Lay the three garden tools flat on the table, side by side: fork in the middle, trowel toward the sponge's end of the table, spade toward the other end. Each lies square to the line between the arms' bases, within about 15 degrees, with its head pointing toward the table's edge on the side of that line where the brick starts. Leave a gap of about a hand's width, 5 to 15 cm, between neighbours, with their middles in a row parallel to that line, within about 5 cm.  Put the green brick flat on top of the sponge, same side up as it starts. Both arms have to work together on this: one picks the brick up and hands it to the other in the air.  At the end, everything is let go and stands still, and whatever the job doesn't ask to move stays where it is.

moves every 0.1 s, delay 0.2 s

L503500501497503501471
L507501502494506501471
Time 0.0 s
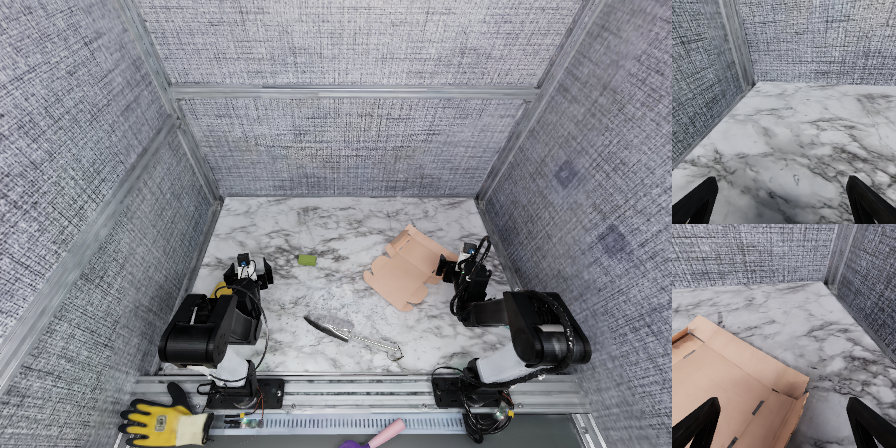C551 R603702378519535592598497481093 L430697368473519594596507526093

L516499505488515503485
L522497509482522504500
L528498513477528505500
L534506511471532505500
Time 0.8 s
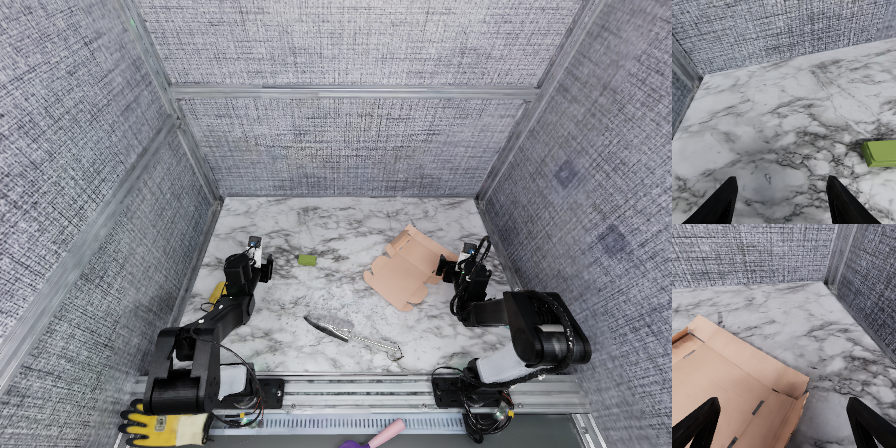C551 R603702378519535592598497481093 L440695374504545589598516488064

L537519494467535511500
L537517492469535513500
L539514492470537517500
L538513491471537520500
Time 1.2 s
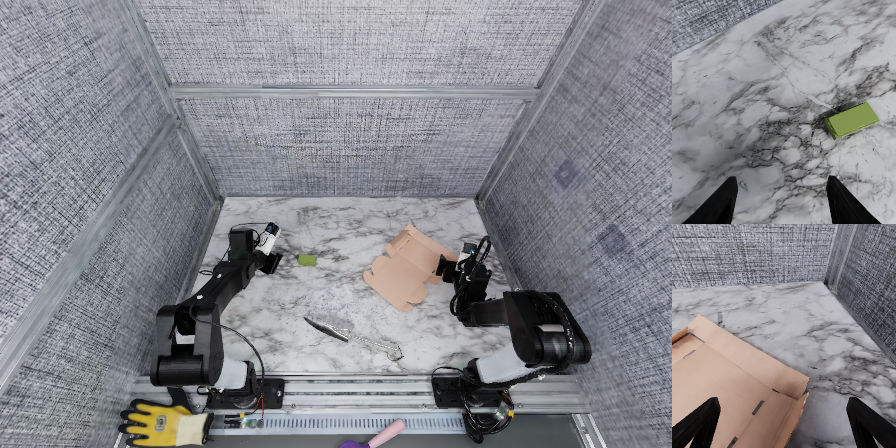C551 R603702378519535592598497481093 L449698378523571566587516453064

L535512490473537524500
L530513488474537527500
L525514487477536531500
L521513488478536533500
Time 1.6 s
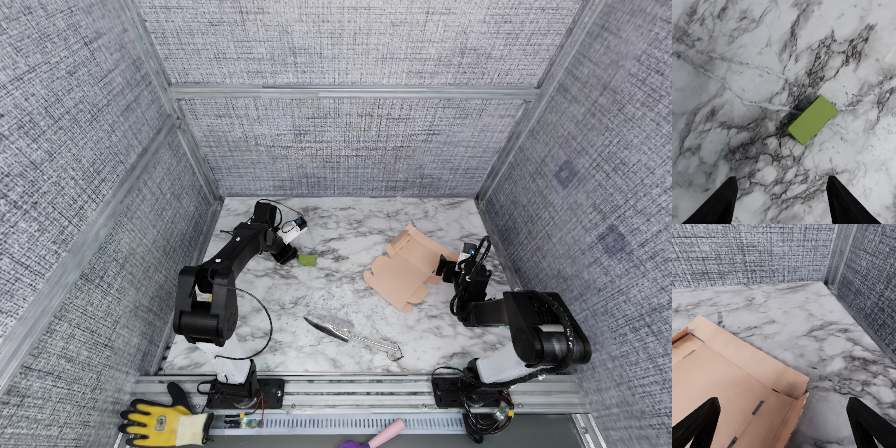C551 R603702378519535592598497481093 L463700382528589537560514421064

L518513487479535534500
L515511488480535535500
L508517487482531532500
L503523485483527530500
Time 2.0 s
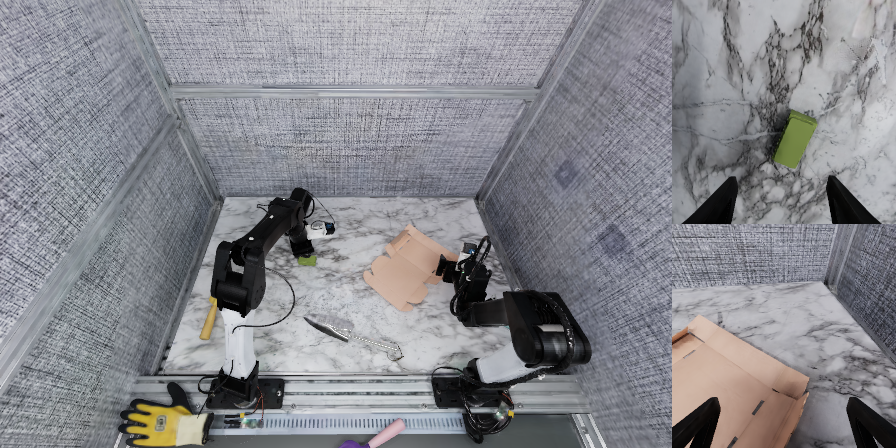C551 R603702378519535592598497481093 L476703386510598515522513403064

L493524483486517522500
L488522484490509515500
L486510487493504509500
L487504489495502506500
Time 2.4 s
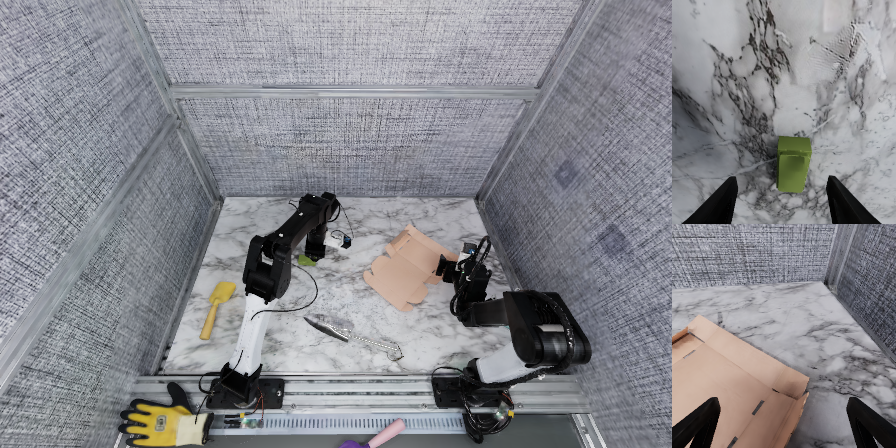C551 R603702378519535592598497481093 L482711386490599505494504400064

L490502491496501504500
L490502491495500504500
L491500491496500504500
L491499492496500504500
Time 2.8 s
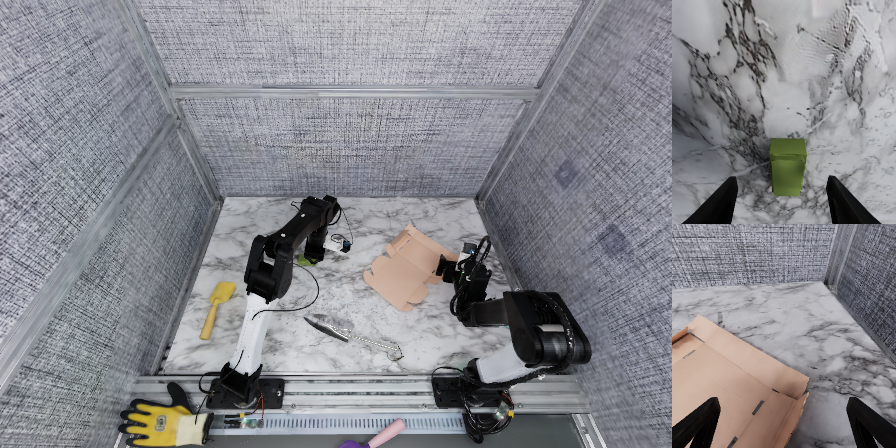C551 R603702378519535592598497481093 L481713385487599503492502400064

L492500492496500503500
L493500493497500502500
L496500495
L498500497
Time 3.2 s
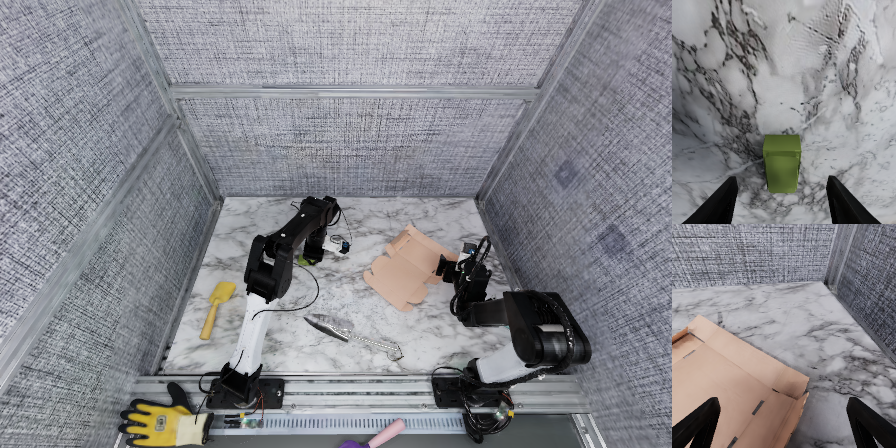C551 R603702378519535592598497481093 L479713384485599502492500400064

L500499498
hold
hold
hold
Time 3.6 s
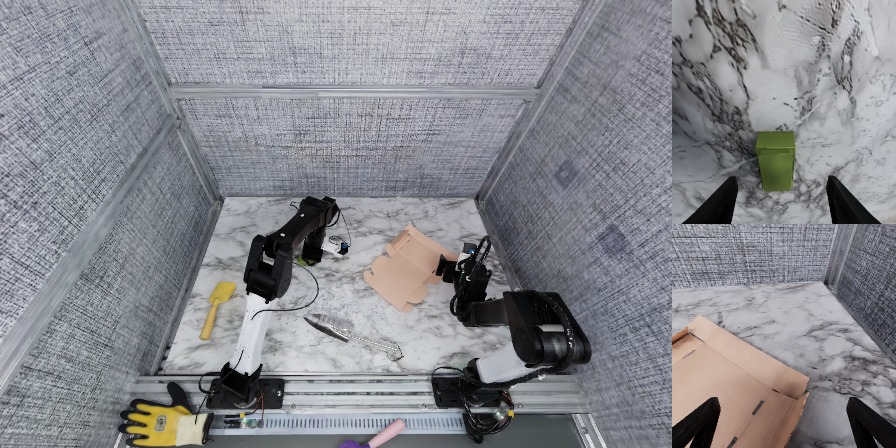C551 R603702378519535592598497481093 L478713383484599500492499400064

L501503502
L501507505
L501516506
L500525507500501500500
L500529506500501500486
L499529506500501500486
L500522506500500500493
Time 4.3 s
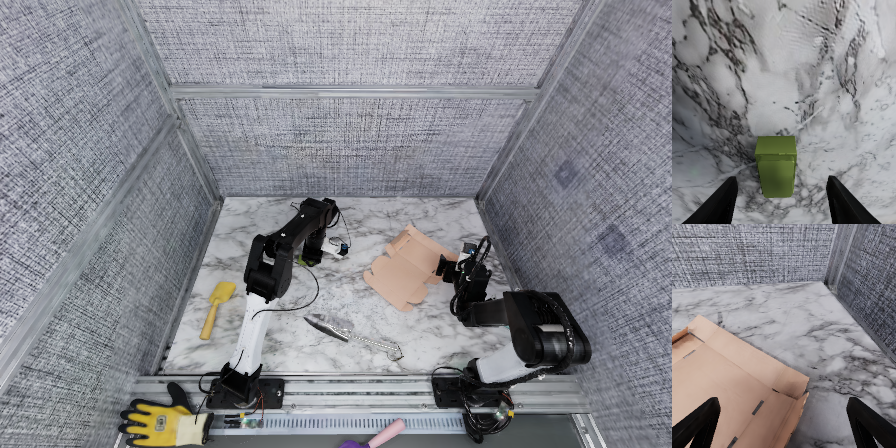C551 R603702378519535592598497481093 L478715383484599500491498400061

L501514506
L501510506
L501509505
L501509505
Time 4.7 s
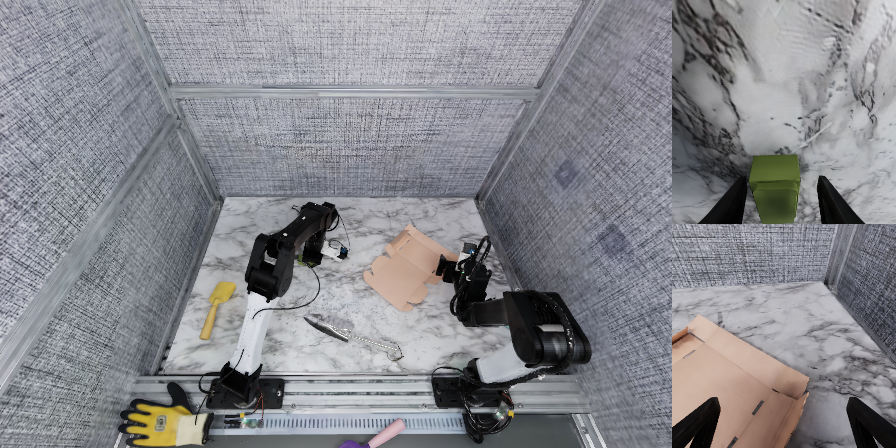C551 R603702378519535592598497481093 L478719383484599499490498400051

L501509504
L500507504
L500503504
L500500503
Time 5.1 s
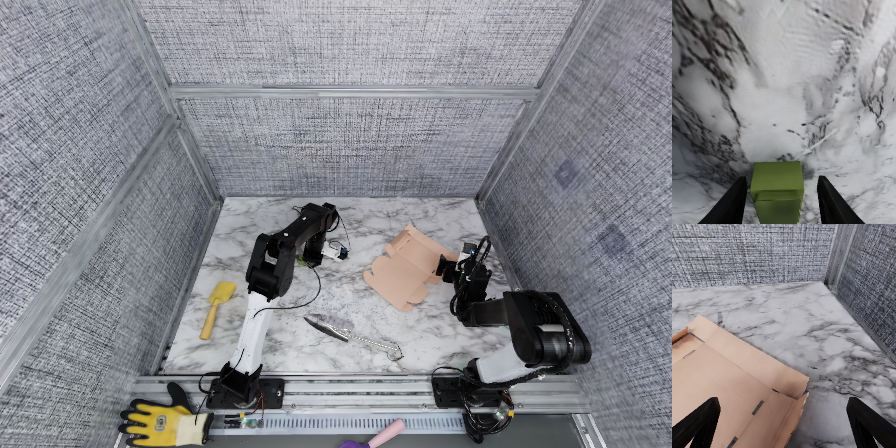C551 R603702378519535592598497481093 L478721383483599499491497400051

L501498503
L501498502
L501498502
L501498501
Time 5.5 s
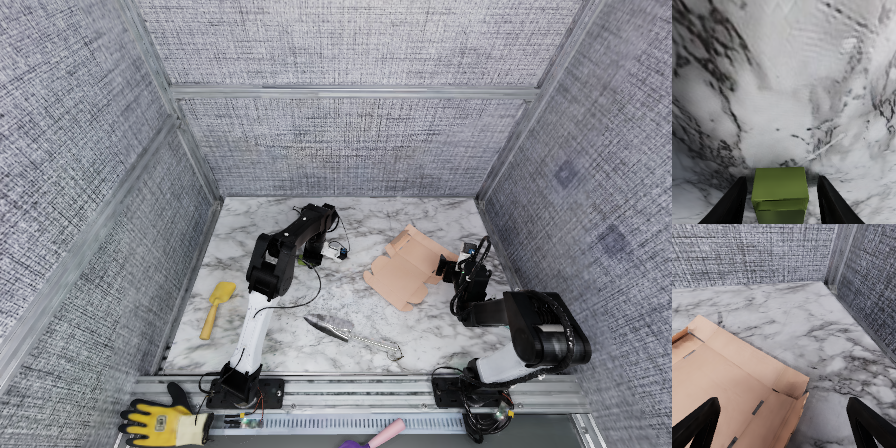C551 R603702378519535592598497481093 L478722384483599499491498400051

hold
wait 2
R497494500498497499472 L501500500500500500460
R495488499497495498473 L501500500500500500460
R487469497493487495486 L500500500500500500469
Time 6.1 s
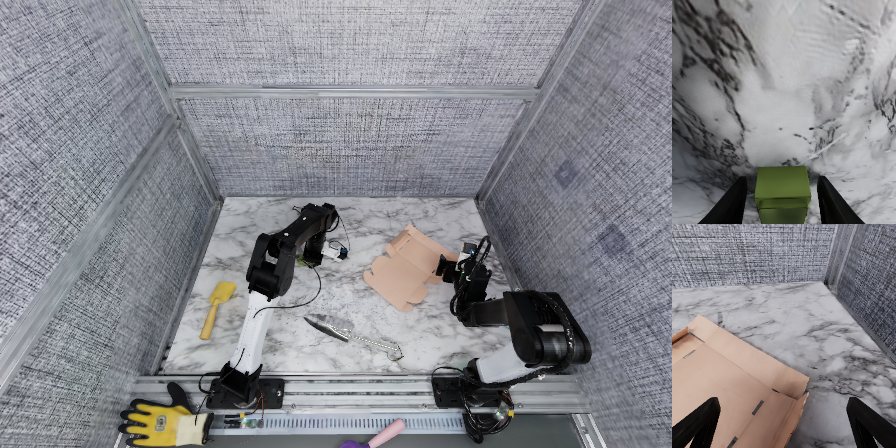C551 R603703378519535592598497481087 L478722384484599499491498400041

R480452498490480492500 L500500499500500500469
R470456488483470489500 L500494499500500500469
R463477475474463486500 L500487499
R456507459464458483500 L500467499
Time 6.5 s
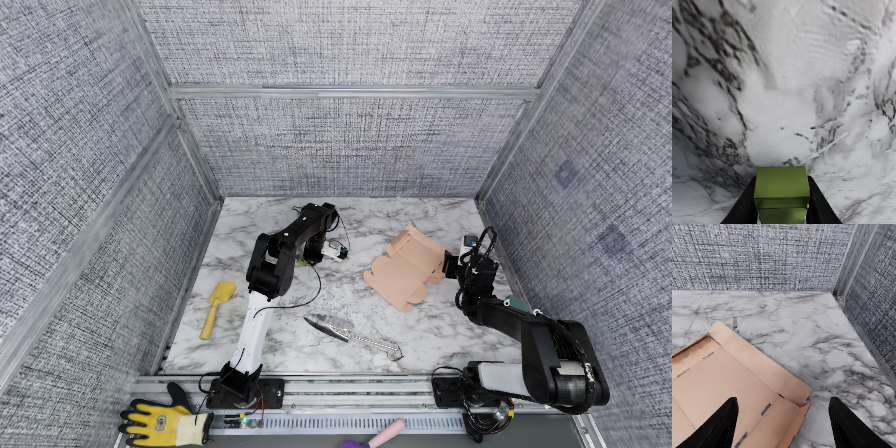C551 R599689378510536593599492492067 L478722384484599500491498400032

R452522450460454481500 L500450498
R451521445461452481500 L503443481499486498490
R451515442463451482500 L504444462497473497490
R448512440465449481500 L506456443495459495490
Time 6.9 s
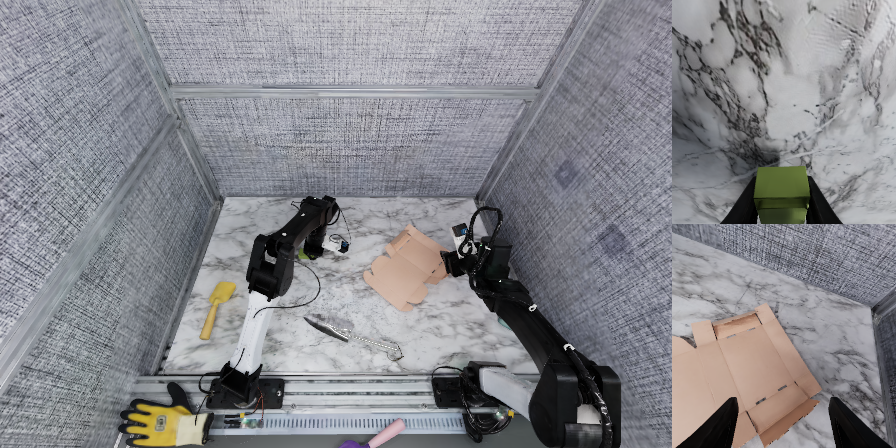C551 R589682371487558580592478531067 L479713387485599503492501400032

R448513438466449480500 L512459436497450493490
R450513435470449478500 L516467432499445491490
R454511434474450476500 L518474435501442490490
R458509436480452472500 L518480439503440490490
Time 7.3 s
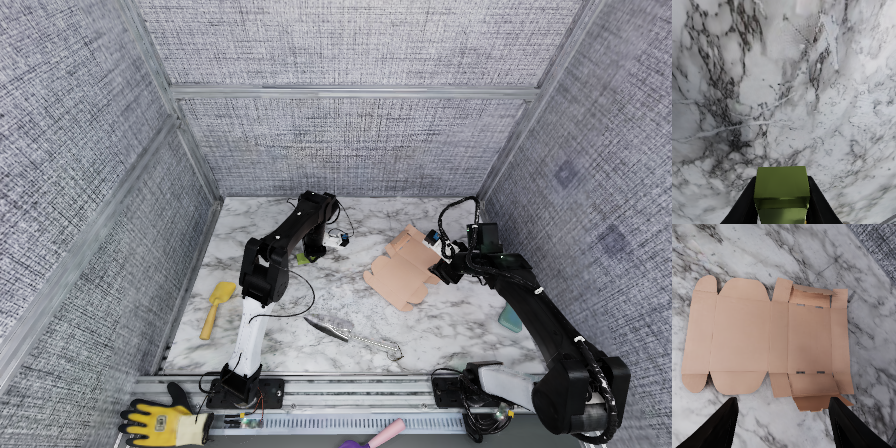C551 R573682359470582549560477576067 L480702373487599495527499404032

R463509439485453468500 L520484445505439490490
R466509444491455465500 L521487448507438490490
R470509449497457463500 L522490449507438489490
R473509454503459462500 L520493454507441490490
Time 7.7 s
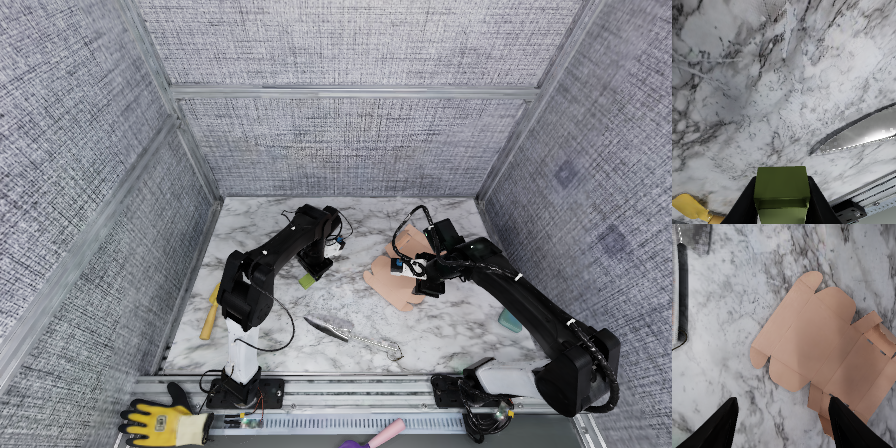C551 R554684343475595520507481598067 L484697353495600492573498432032

R476508459508461463500 L518494459507445490490
R477507465513461464500 L514495472506456492490
R477506470517461465500 L511497480505465493490
R475505473520461466500 L507497491503477495490
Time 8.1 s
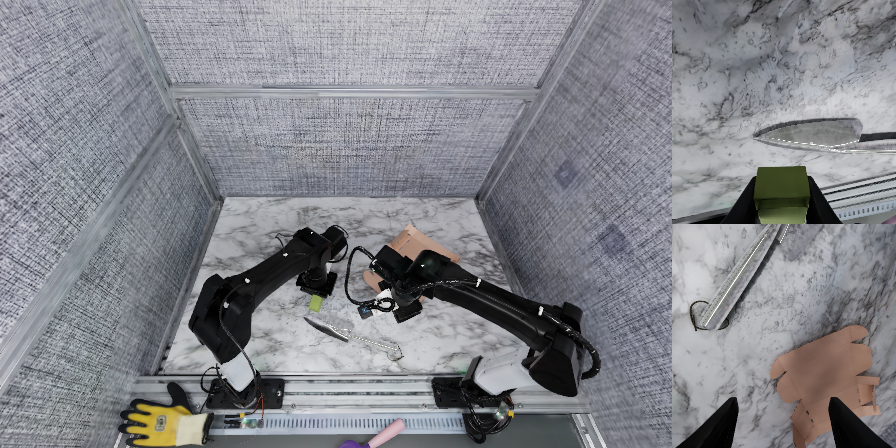C551 R538687327497598519455482587067 L489696338503600498597497476032

R475504475521460466500 L503499495502486496490
R473502478522460466500 L500498497502492497490
R471500480523459466500 L499498496501496498490
R459499490521461470500 L499498496501497498490
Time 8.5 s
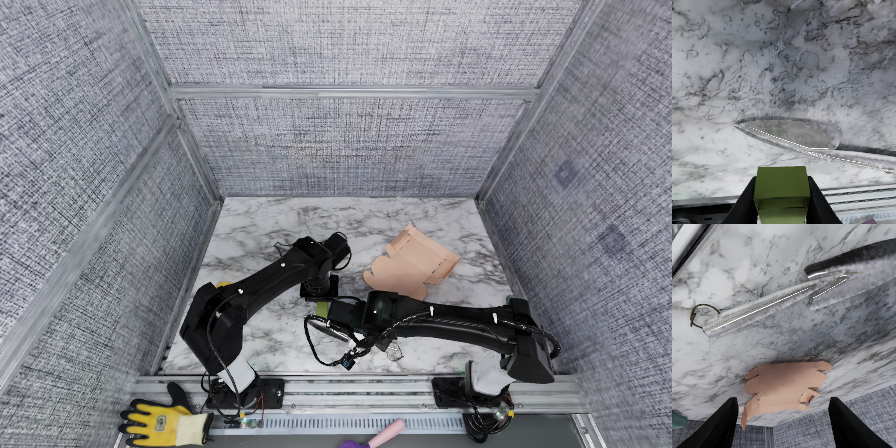C551 R524692315511592539418486555067 L492696335506600502600494498032

R449499499519462473500 L499497496
R447497512515471480500 L499498496
R450497520511477485500 L500498497
R466495519508484488500
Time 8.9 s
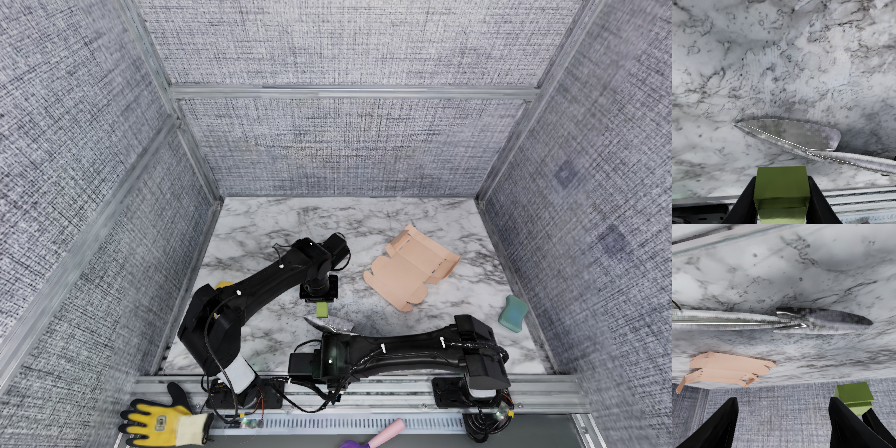C551 R505695308509581559402498517067 L492695335507600503600493501032

R479495516506489489500
R496496512505493489500
R505498509504495490500
R510499507504497490500
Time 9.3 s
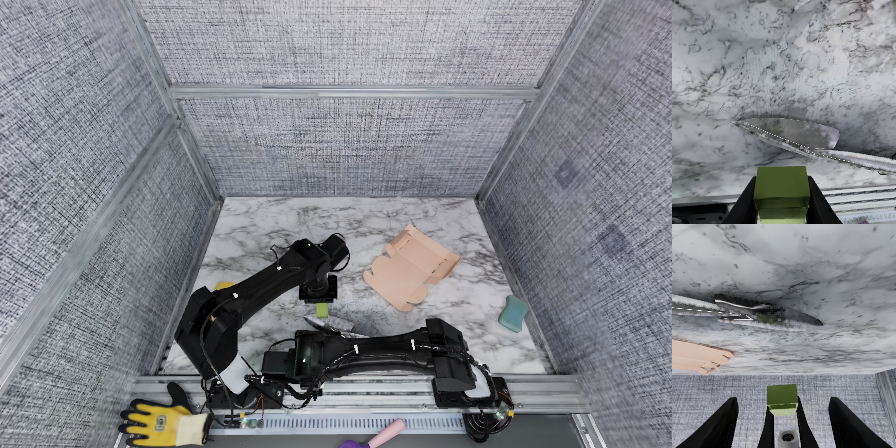C551 R490695311502577564400500502067 L492695334508600503600492501032

R511499506504498491500
R511499506504499491500
R511499506503499491500
R511500505503499492500
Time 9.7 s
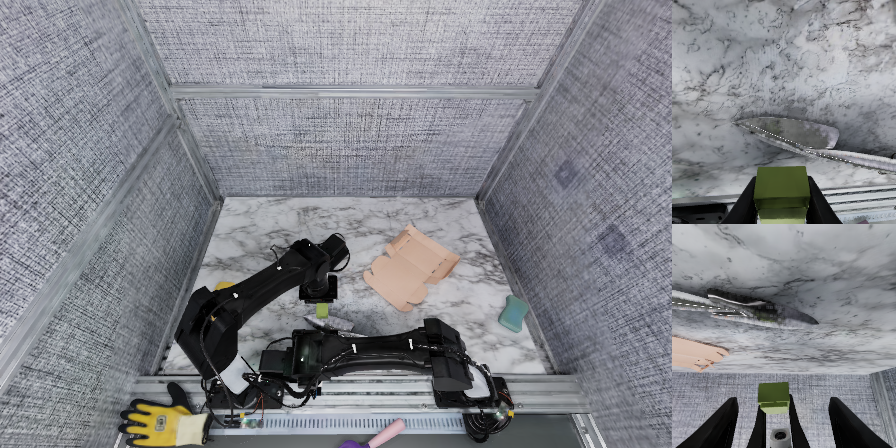C551 R489694312501577564400501500067 L492695334508600503600492501032

R509500503502499494500
R506499501501500496500
R504500500
R502500500
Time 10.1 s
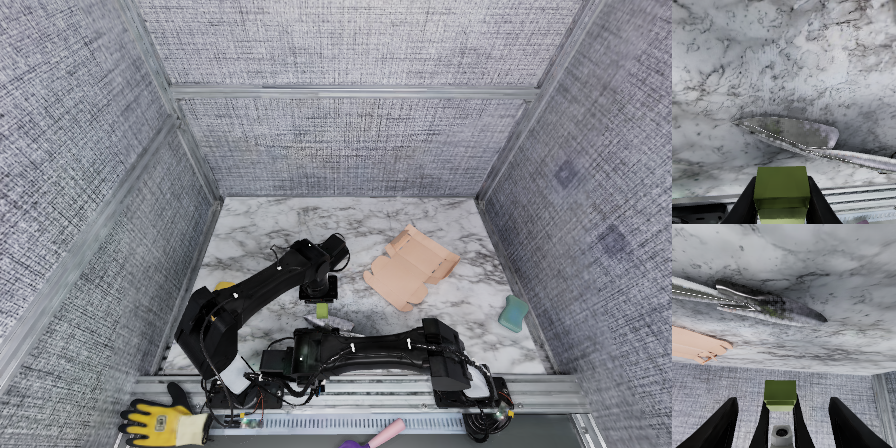C551 R491694313505575566400507499067 L492695334508600503600492501032

hold
hold
hold
hold
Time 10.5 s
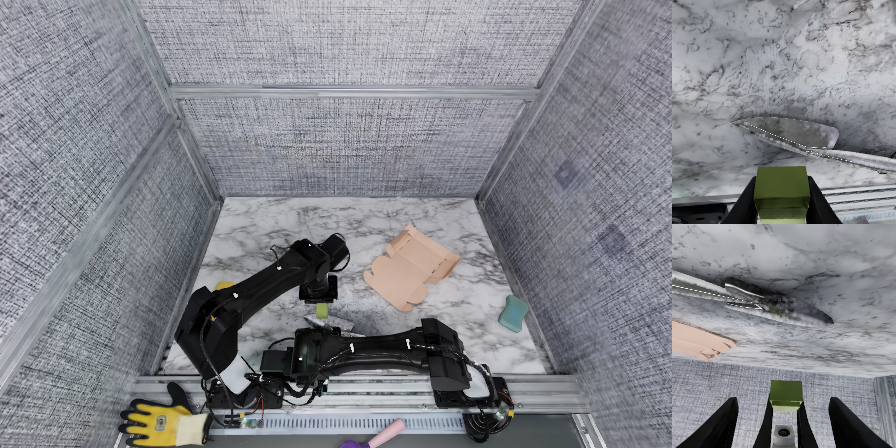C551 R492694313507574566400510499067 L492695334508600503600492501032

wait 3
R500502504
R500503508
R500505515
R499507521
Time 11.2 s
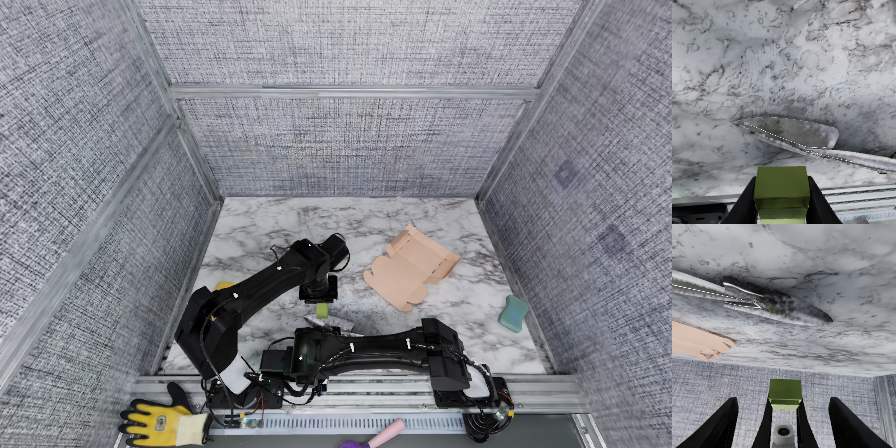C551 R492694314507574566400509500067 L492695334508600503600492501032

R499509524
R499510524
R498508519500497500485
R498507514500496500485
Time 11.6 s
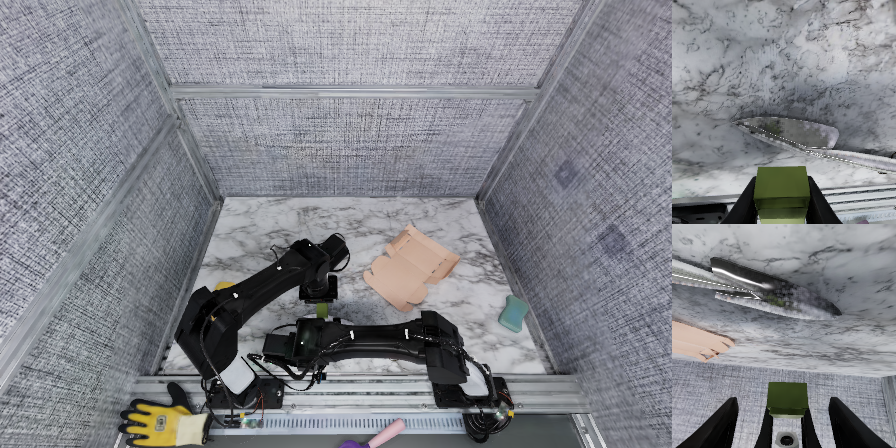C551 R492695321508575566400509502067 L492695334508600503600492501032

R497504507500496500492
R497502502500497501500
R498500500
hold
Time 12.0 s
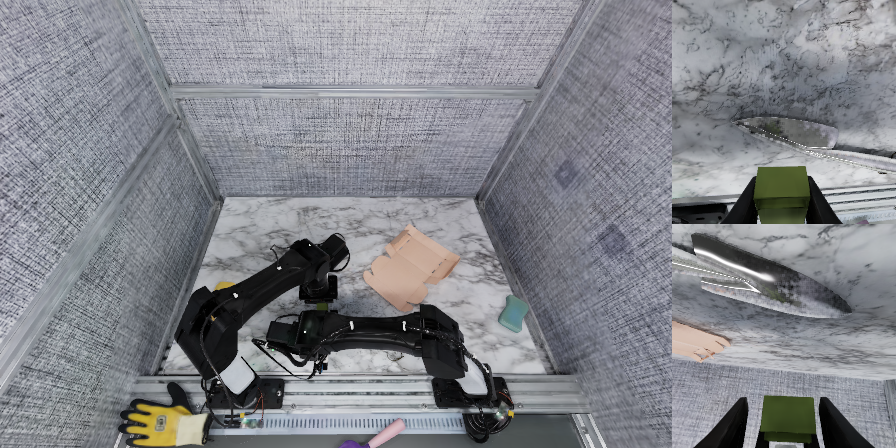C551 R492697326508574566401510501052 L492695334508600503600492501032

hold
hold
R500498499
R499496499
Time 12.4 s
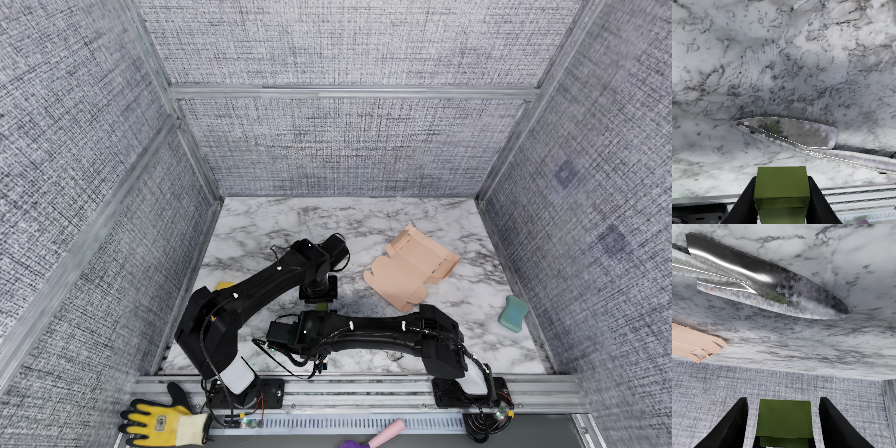C551 R492698326507574566401510500052 L492695334508600503600492501032

R499494499
R499494499
R500494499
R500496499
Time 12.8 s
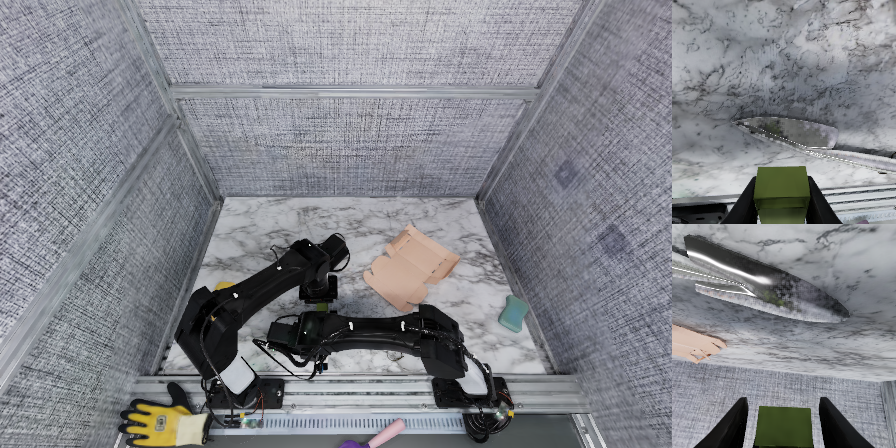C551 R492699326507574566401510499052 L492695334508600503600492501032

hold
hold
hold
hold
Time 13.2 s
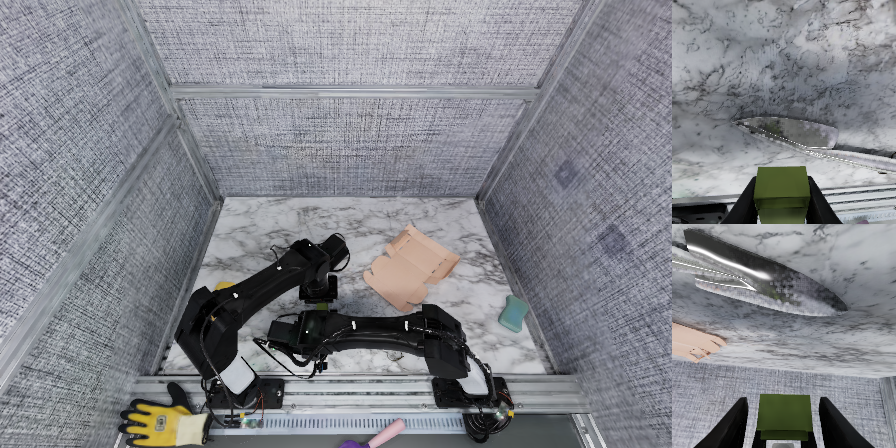C551 R492697326506574567400509499052 L492695334508600503600492501032

R500501500499500499460
R500501500499500499460
R500501499499500499467
R500501499499500499468
R500501499499500499469 L500500500500500501529
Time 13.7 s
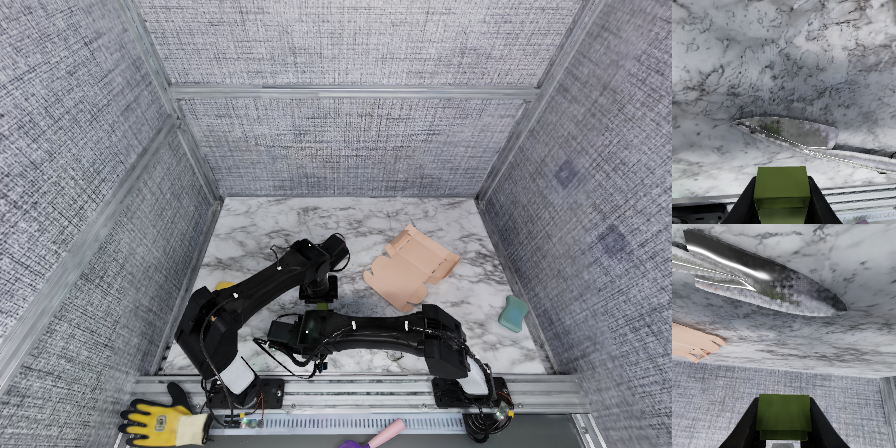C551 R492697326506574567400509499032 L492695334508600503600492501032

R500501500499500499469 L499500500500500501529
L499497507500500501521
L499494513
R499500494 L492488529
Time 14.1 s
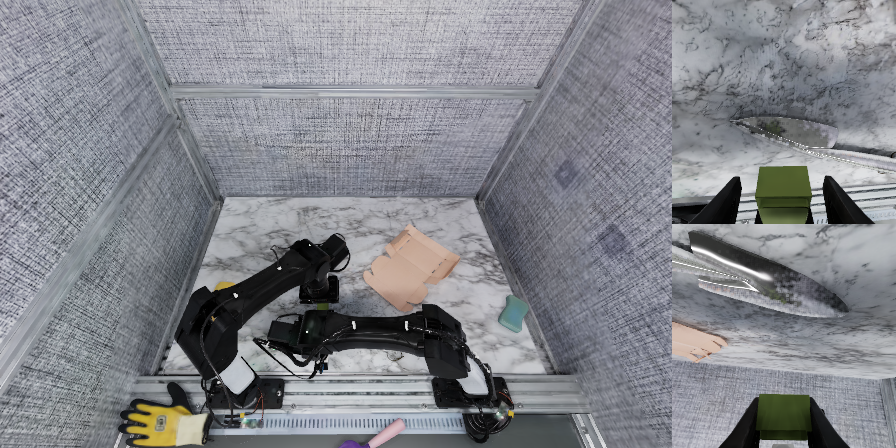C551 R492697326506575566400509499032 L492695334508600503600492501059

R499500488 L486479544
R509497476501505502490 L460484533502501500500
R517494465501509503490 L438493511500504501500
R542490477501523507490 L422501490498506502500
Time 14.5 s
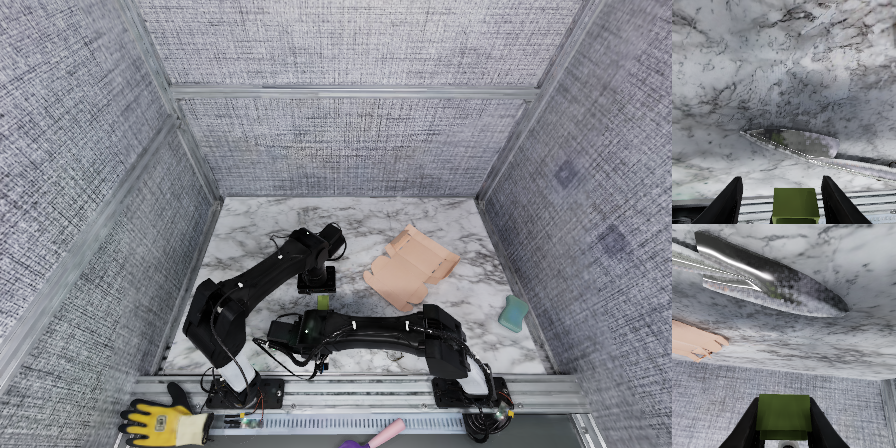C551 R492697325507575566400510499032 L488693342507600503600493503057

R566485496501535511490 L418500483499507501500
R584481514502545514490 L421500485501508501500
R590479522503550517490 L423503486501509501500
R588482520503550518490 L423508486501509502500
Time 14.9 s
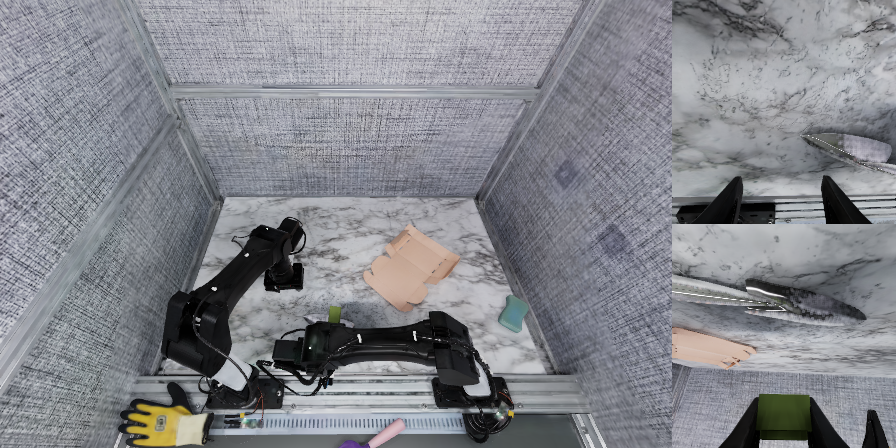C551 R503695318515576564402505518032 L463694342505600500600495506057

R586487516503549517490 L422510486501510502500
R585490513503548515490 L422511487501511502500
R584493512503548513490 L422511490502512503500
R584496509502548510490 L423512492502512504500
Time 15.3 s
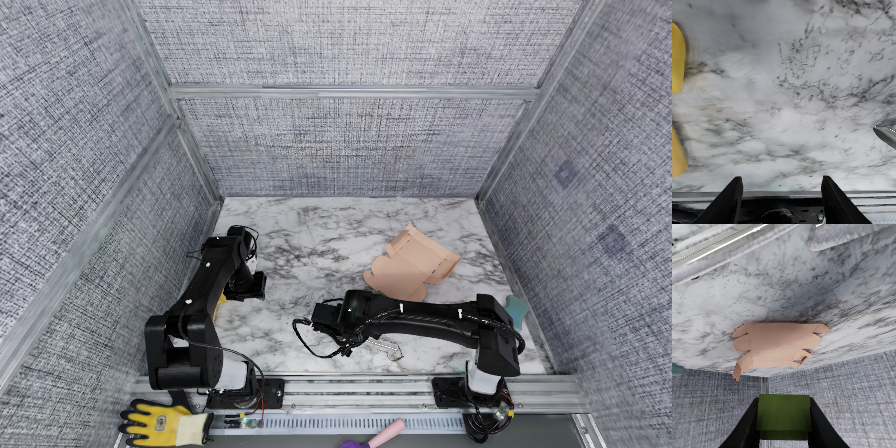C551 R530688327531579553423489563032 L437698336505600497600495506057

R584499507501547508490 L424516492501512504500
R584502505501546506490 L438523495501512504500
R583504503500545505490 L451526499502511504500
R582506502500544504490 L471525503503509503500
